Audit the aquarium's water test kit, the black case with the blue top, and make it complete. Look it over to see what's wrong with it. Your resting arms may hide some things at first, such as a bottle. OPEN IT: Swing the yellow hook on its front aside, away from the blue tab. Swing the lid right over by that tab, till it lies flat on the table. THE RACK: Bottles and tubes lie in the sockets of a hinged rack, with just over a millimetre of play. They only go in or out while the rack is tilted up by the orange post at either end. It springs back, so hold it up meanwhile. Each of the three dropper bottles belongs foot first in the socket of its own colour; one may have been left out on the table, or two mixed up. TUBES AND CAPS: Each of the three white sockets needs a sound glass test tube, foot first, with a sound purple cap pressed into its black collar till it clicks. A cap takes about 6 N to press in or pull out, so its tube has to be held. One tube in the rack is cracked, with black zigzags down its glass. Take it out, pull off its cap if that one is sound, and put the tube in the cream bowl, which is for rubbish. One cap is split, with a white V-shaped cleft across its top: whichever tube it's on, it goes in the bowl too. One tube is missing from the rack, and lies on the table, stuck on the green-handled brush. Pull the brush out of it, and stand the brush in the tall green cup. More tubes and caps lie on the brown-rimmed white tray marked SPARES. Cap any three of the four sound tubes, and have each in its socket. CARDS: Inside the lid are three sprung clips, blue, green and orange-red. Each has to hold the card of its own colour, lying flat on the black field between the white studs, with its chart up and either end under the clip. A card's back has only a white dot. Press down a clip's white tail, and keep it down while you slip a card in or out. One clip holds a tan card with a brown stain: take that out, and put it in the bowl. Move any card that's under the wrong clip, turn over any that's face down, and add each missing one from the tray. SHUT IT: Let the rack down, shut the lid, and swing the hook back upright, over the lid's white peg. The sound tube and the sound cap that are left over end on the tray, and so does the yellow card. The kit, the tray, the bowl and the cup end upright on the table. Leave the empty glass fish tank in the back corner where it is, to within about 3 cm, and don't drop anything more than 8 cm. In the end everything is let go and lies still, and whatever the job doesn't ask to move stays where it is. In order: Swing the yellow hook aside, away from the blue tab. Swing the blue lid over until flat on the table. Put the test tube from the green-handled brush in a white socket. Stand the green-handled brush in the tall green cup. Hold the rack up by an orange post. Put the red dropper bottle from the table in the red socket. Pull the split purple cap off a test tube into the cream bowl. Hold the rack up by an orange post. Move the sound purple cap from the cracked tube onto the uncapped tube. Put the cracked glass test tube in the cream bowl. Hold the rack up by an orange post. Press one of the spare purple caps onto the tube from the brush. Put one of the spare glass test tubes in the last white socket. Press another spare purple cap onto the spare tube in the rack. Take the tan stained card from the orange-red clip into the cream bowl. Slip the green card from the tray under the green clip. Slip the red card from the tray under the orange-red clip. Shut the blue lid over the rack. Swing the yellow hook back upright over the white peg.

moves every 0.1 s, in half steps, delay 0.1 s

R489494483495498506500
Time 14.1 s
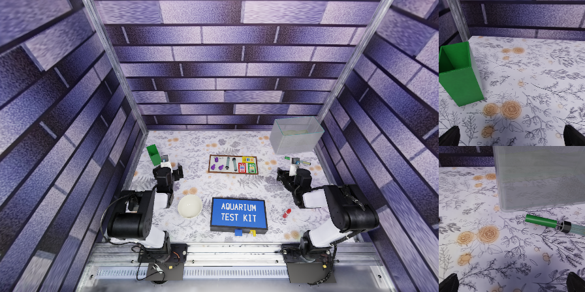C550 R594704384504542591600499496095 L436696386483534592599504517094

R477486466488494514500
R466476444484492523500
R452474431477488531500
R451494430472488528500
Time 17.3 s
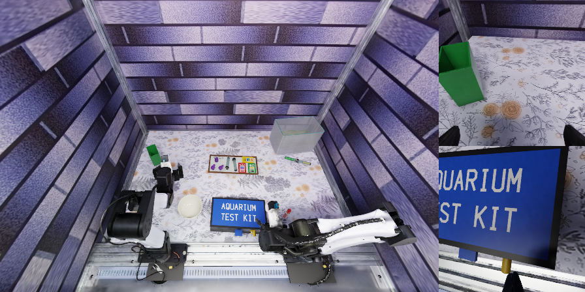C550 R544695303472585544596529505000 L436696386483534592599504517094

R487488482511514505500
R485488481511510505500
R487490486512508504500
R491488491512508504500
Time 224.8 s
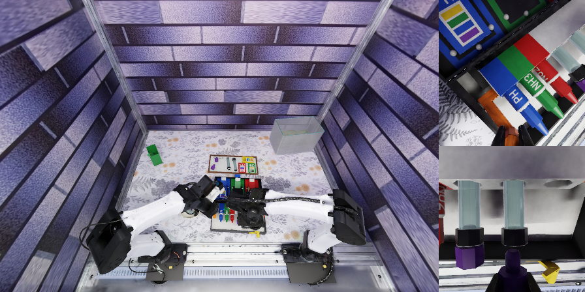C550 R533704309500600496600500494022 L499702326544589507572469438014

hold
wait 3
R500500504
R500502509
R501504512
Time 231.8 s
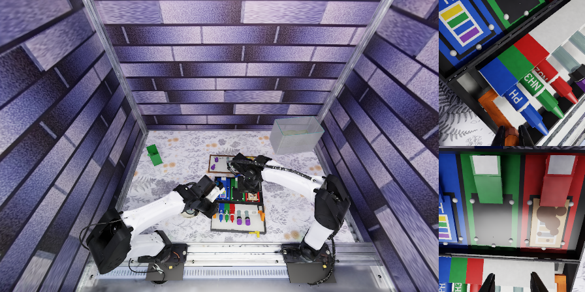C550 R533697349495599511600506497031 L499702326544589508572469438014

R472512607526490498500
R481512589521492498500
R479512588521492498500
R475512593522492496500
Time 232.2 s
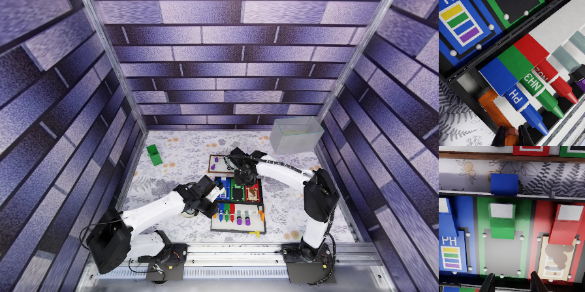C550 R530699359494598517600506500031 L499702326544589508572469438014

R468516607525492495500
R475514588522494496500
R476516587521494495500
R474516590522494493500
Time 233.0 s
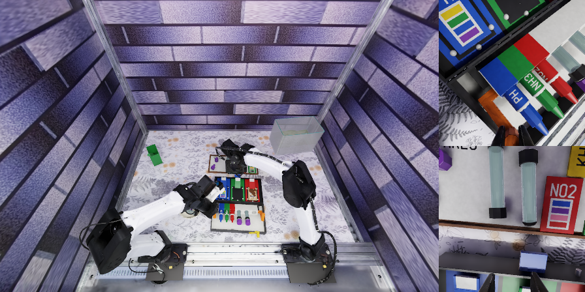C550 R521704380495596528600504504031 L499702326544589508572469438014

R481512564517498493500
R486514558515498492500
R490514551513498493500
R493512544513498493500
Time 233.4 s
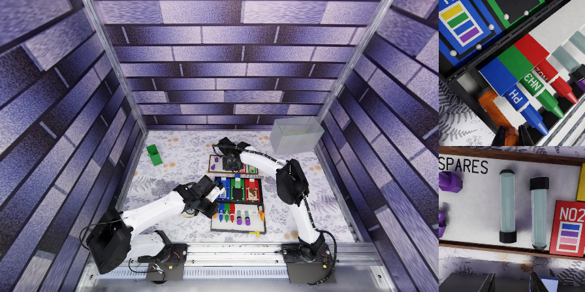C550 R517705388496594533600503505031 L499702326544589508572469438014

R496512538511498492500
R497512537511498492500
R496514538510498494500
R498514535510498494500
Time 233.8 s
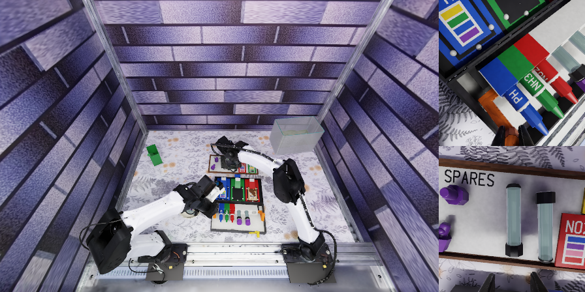C550 R515706390496594535600502505031 L499702326544589508572469438014

R500514531508500493500
R502510528508500493500
R503508524508500493500
R506510519507500495500
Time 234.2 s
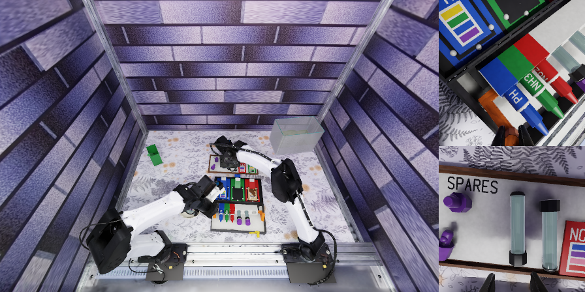C550 R514706392496593536600502505031 L499702326544589508572469438014

R507510517505500494500
R507510517505500494500
R505510516505498494500
R504506513505498496500
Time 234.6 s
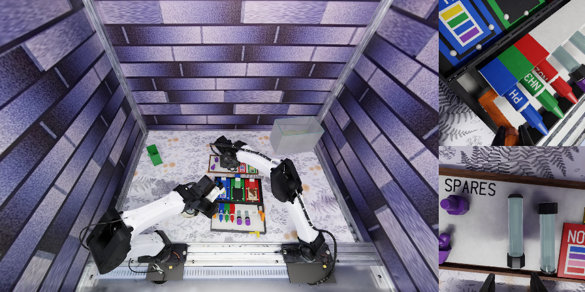C550 R515708393499593536600500505031 L499702326544589508572469438014

R499500511
R495496509
R495496504
R496498503
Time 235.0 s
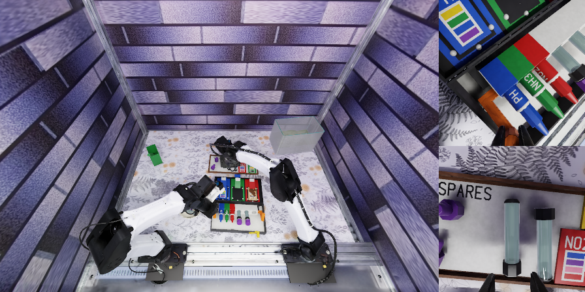C550 R516708394499592538600498506031 L499702326544589508572469438014

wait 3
R500510504
R501520512
R501532516499502502500
R502534519
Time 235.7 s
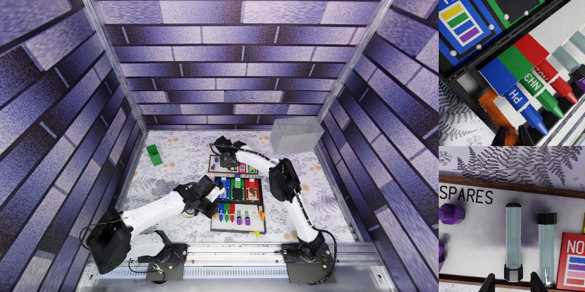C550 R516710396499592538600498505031 L499702326544589508572469438014

R499530515
R496520512
R494514508
R494512508
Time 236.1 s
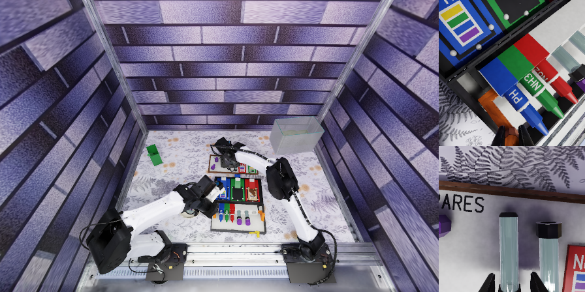C550 R516714398500592538600498504031 L499702326544589508572469438014

R494514508
R496516507
R496518507
R495512504
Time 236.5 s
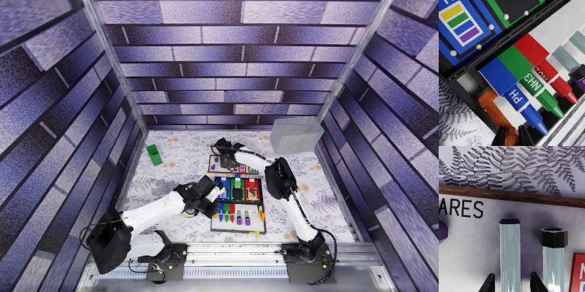C550 R516716399500592539600498504031 L499702326544589508572469438014

R495508502
R496504500
R496500500
R496500498
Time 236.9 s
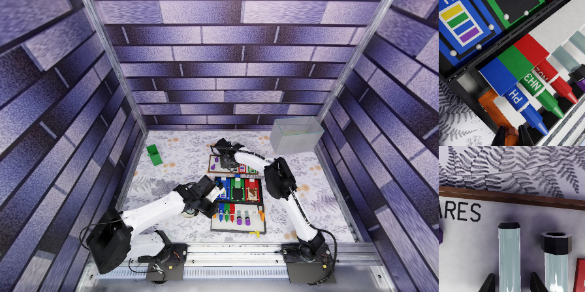C550 R516718400500592539600498504031 L499702326544589508572469438014

R496500498
R496500498
R497500496
R497500496
hold
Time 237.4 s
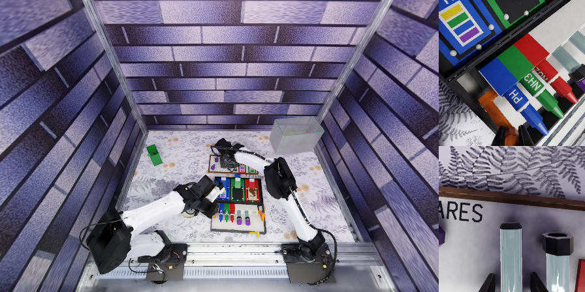C550 R516718400499592539600499505031 L499702326544589508572469438014

hold
hold
hold
R500500500500500500492
R500500500500500500492
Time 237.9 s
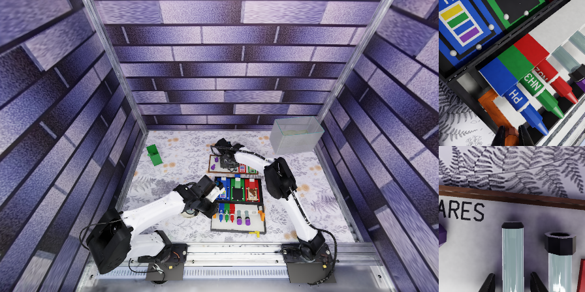C550 R515718400498592538600500505028 L499702326544589508572469438014

R500500500500500500484
R500500500500500500485
R500500500500500500489
R501500498500500500492
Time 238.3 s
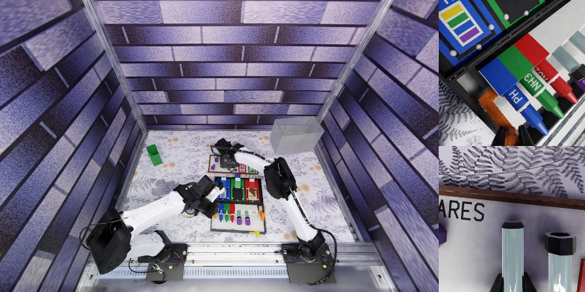C550 R515718400498592538600500505016 L499702326544589508572469438014

R501500498500500500493
R501500498500500500494
hold
hold
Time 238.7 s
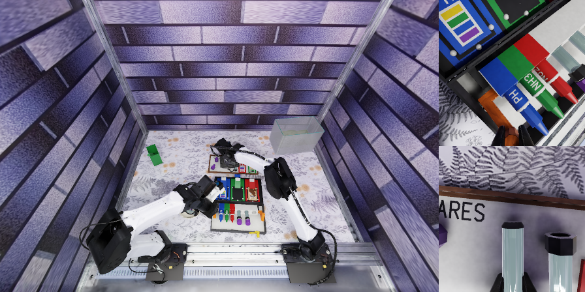C550 R515718400498592538600500505016 L499702326544589508572469438014

R501480498
R503462499
R513436480496500498490
R524410463495502497490
R535408440493502496490
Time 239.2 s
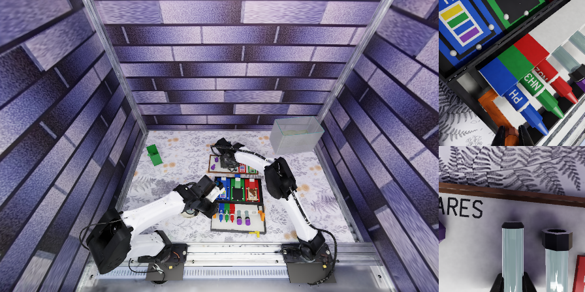C550 R517716398500593536600498505016 L499702326544589508572469438014

R543412425494502499490
R546432414490502497490
R535456432492504498490
R528466431489504499490
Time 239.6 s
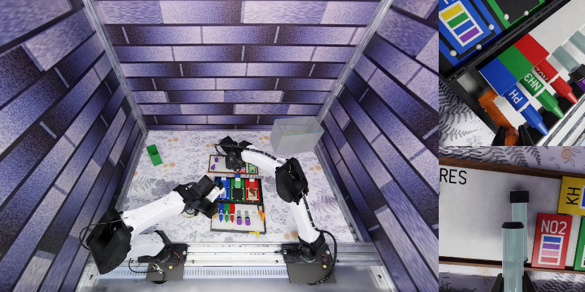C550 R525706388502595532600496505016 L499702326544589508572469438014

R528470422489504499490
R532464406487504498490
R522460426491502500490
R519458427493504501490
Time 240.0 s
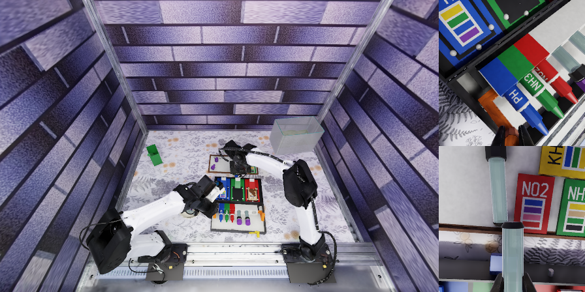C550 R529705378505596527600494504016 L499702326544589508572469438014

R522464422491504500490
R531470404487504495490
R522468422490504497490
R522468422490504497490
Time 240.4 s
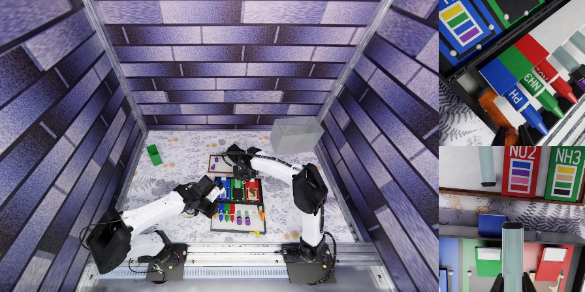C550 R533702368506597522600493504016 L499702326544589508572469438014

R525472416488506496490
R530474403485504494490
R524474418488504496490
R522476417487506495490
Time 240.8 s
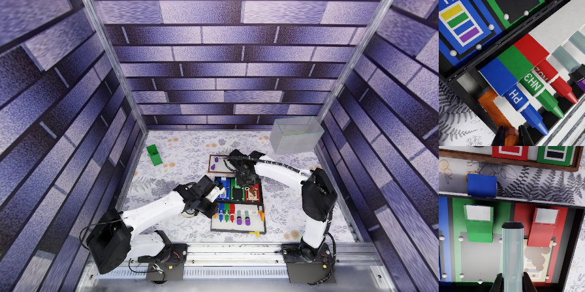C550 R536699356507598517600492504016 L499702326544589508572469438014

R525478412487506495490
R528480397483506494490
R524480413487506495490
R521478414487506495490
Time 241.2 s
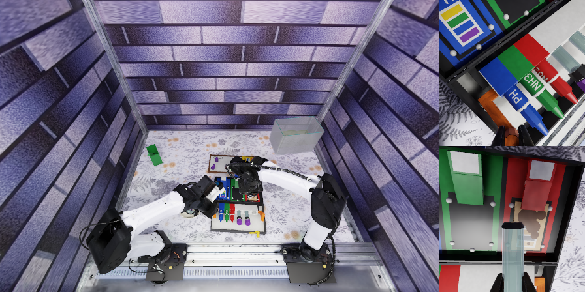C550 R538697344508599511600491504016 L499702326544589508572469438014

R521482410485506494490
R525484394482506491490
R525484412486506493490
R522484413486508493490
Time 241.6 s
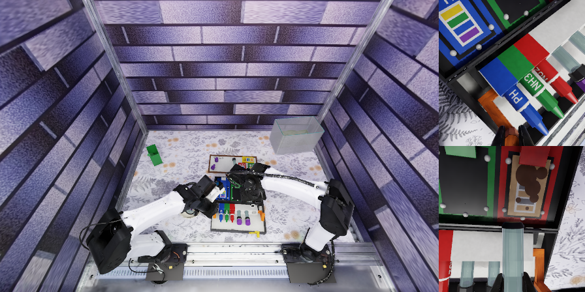C550 R539696332510599506599490505016 L499702326544589508572469438014

R522486408484508492490
R520488396483508489490
R521488412485508490490
R520506430487510491490
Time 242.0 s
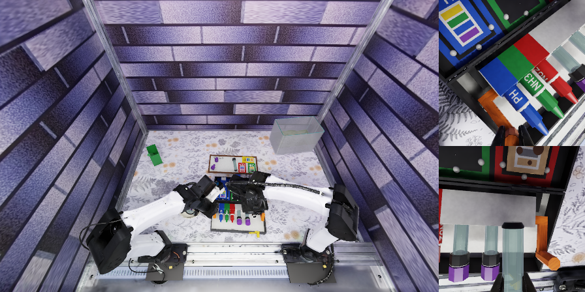C550 R539696320512599500599489506016 L499702326544589508572469438014

R521518446490510493490
R519526449490508493490
R510522458496506495490
R503510472
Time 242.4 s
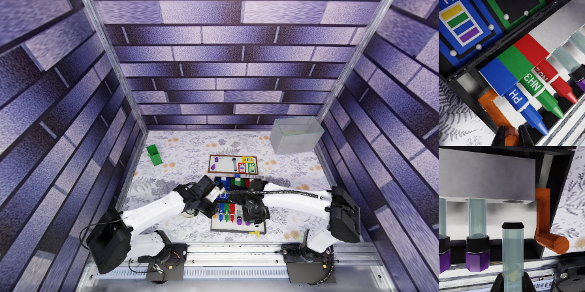C550 R541701313515599494599485504016 L499702326544589508572469438014

R502508487
R504506500
R507508504
R509508505
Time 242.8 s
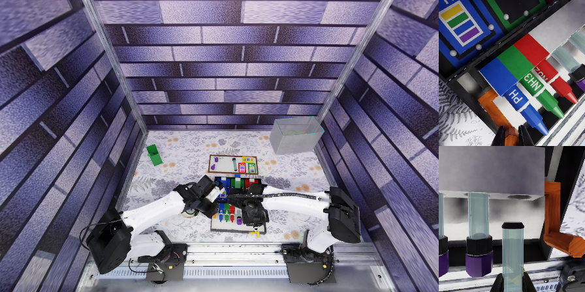C550 R540703312514599495599487503016 L499702326544589508572469438014

R511510505
R512514506496500494490
R513514505496500494490
R513510500496498494490
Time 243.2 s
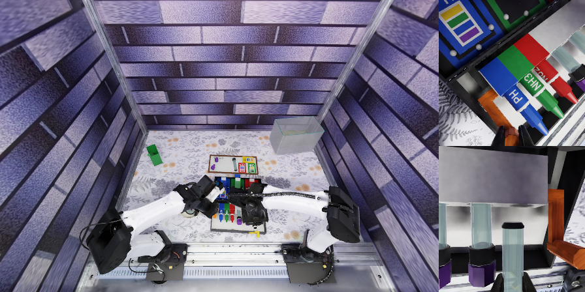C550 R540705314513599495599488501016 L499702326544589508572469438014

R513504497496498494490
R513502496496498494490
R514502494496500494490
R514502494496500494490
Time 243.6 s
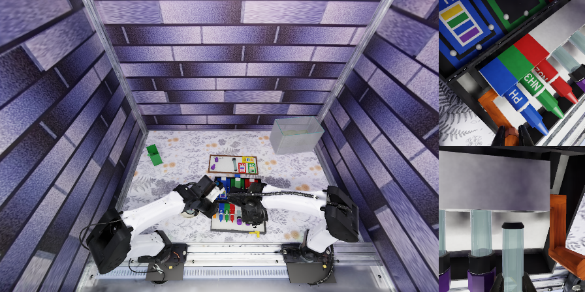C550 R540705315512599495599488502016 L499702326544589508572469438014

R513500493496500494490
R512500495496500494490
R510500494498500495490
R509498496
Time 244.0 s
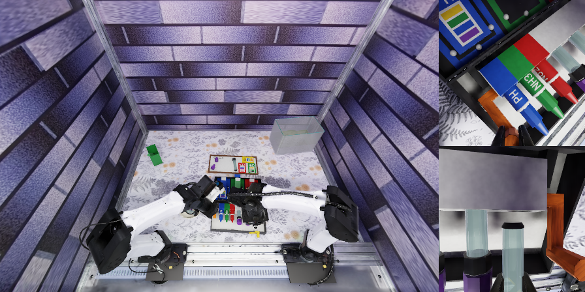C550 R541705314514599494599486502016 L499702326544589508572469438014

R504498497
hold
hold
hold
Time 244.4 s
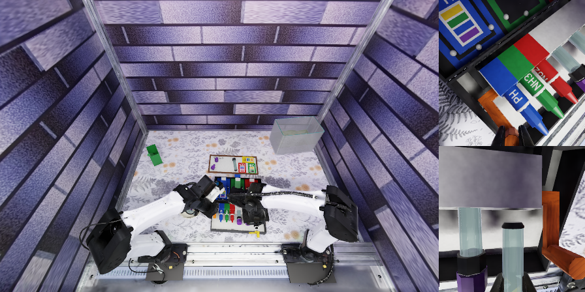C550 R542705314515599494599485502016 L499702326544589508572469438014

hold
R502502505498500499490
R503506511496500500490
R503506508
R501504507
R497502501
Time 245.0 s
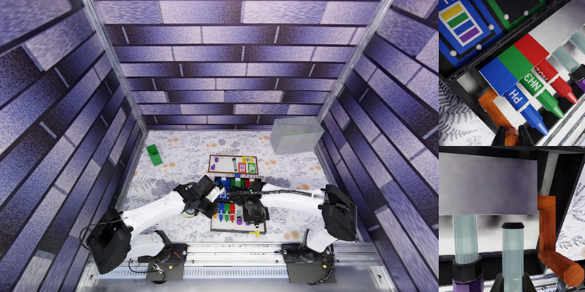C550 R543706315516598493599484502016 L499702326544589508572469438014

hold
hold
hold
hold
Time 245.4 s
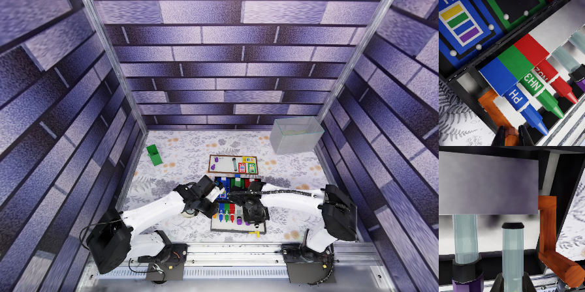C550 R543706315516598492599484503016 L499702326544589508572469438014

hold
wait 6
R497502505
R498502508
R497504510
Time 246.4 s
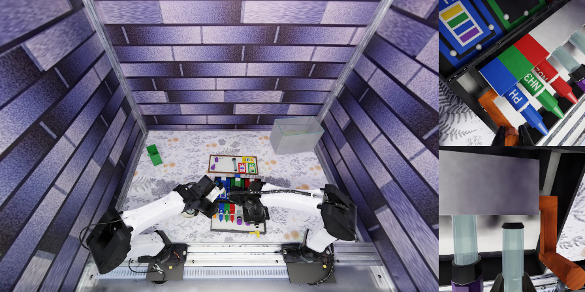C550 R543706315516598491599484503016 L499702326544589508572469438014

R497504510
R496502507
R496500507
R497500505
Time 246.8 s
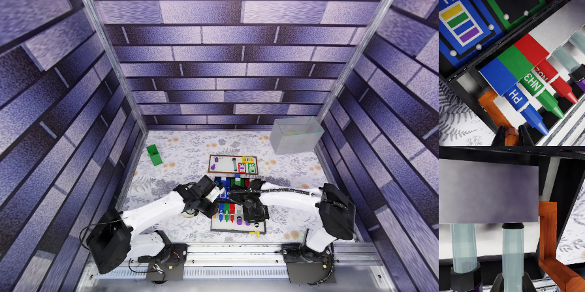C550 R543707316516598491599484503016 L499702326544589508572469438014

R495500504
R496500503
R496500503
R496498503
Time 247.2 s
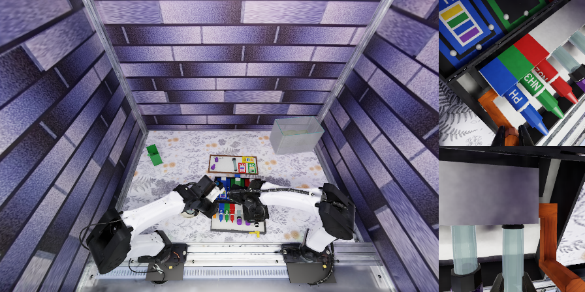C550 R543707316516598491599485503016 L499702326544589508572469438014

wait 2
R498500504
R498502508
R499504511
R501506512
R502506510
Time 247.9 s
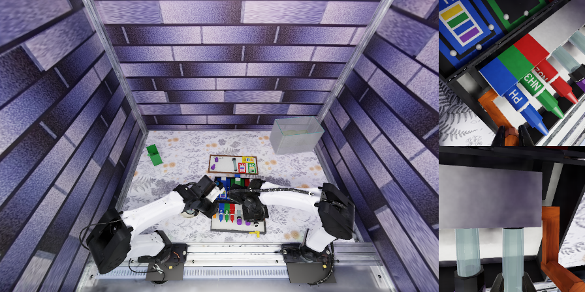C550 R543707317515598491599485503016 L499702326544589508572469438014

R501504507
R502502505
R500502504
R500502504
R500502504
R500502504
R500500504
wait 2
R501502507500500500509
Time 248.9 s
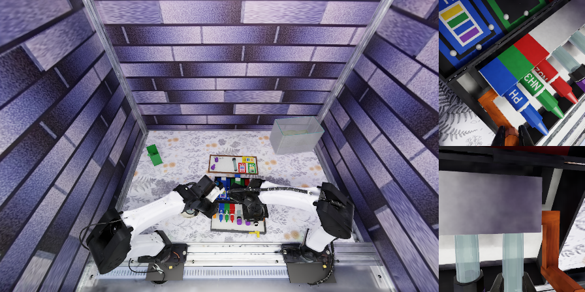C550 R543708317515598491599485503016 L499702326544589507572469438014

R502504510
R501508516
R502508519
R501506512
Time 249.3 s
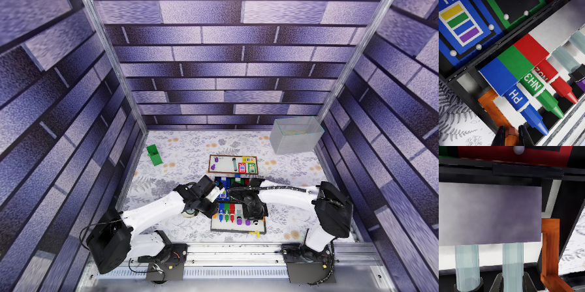C550 R543709320515598491599485502017 L499702326544589508572469438014

R501504512
R500504509
R502504510
R501504512501500498500
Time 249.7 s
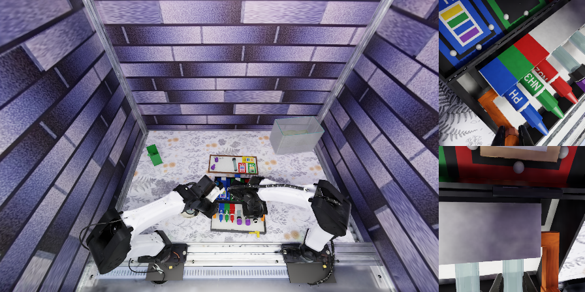C550 R543710322515599492599485502017 L499702326544589507572469438014

R501504512
R501504512
R501502507
hold
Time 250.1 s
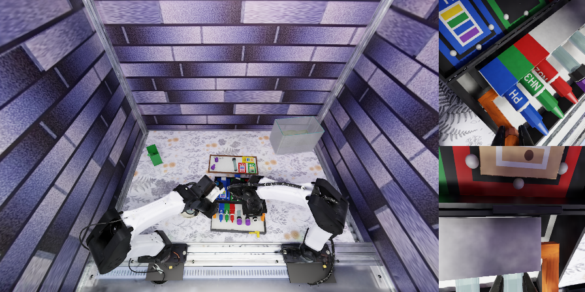C550 R543711324515598492599485502017 L499702326544589508572469438014

hold
hold
R500498500500500500514
R500498500500500500510
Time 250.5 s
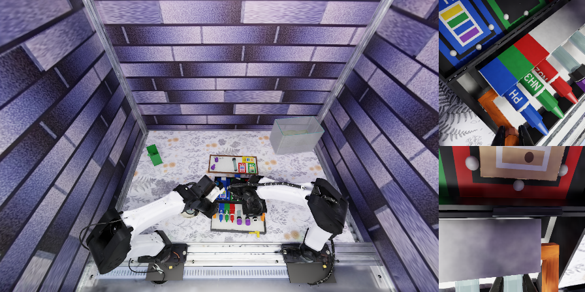C550 R543711324515598492599485502019 L499702326544589507572469438014

R500500500500500500505
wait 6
R499484497
R497466496
R493438501
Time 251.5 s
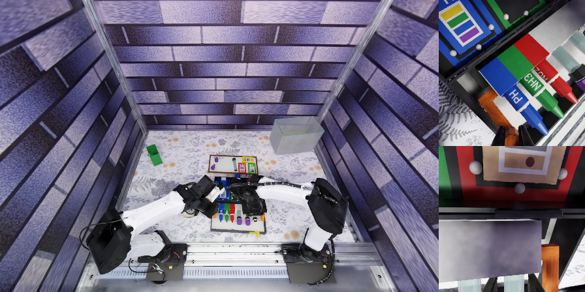C550 R542710325515599493599485502027 L499702326544589507572469438014

R495416502500502500500
R507424526505508503500
R521440547512512504500
R531454563517516506500
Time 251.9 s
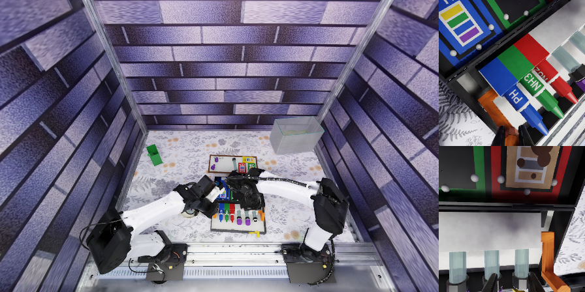C550 R540701329512599495599488499027 L499702326544589507572469438014

R516462574523516507500
R497466581526514511500
R480470587528514515500
R466480593528514515504
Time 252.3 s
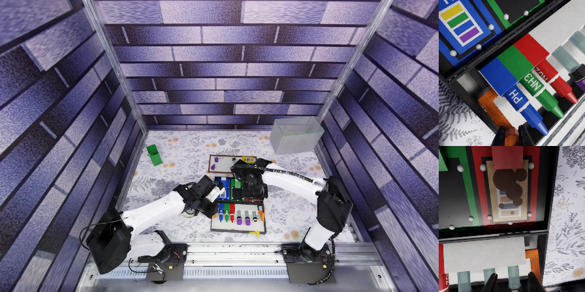C550 R542697339509600502599491490027 L499702326544589507572469438014

R460494592528516512500
R452502590526516511500
R446504587525518513500
R439500588527520514500
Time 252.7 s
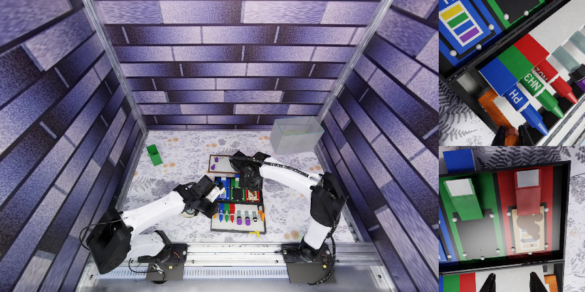C550 R536696353505599514598498482030 L499702326544589507572469438014

R436500586526520515500
R431504582527520514500
R429506578525518513500
R426508574525518513500
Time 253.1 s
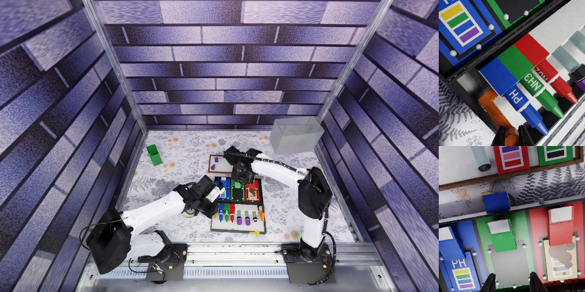C550 R528698364501597522597504476030 L499702326544589507572469438014

R423508571522518514500
R419510566522516514500
R416510563522516514500
R415512560521516511500
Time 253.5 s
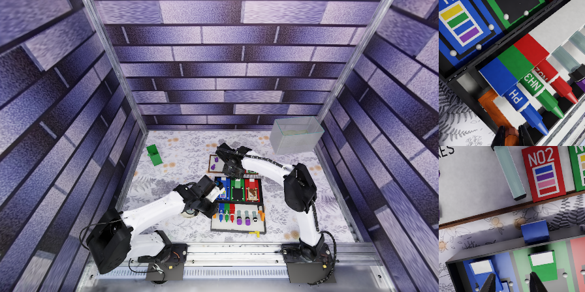C550 R516701376499595532594511469030 L499702326544589507572469438014

R415512556521516511500
R420510551520514510500
R442506535516512508500
R451504531514510507500
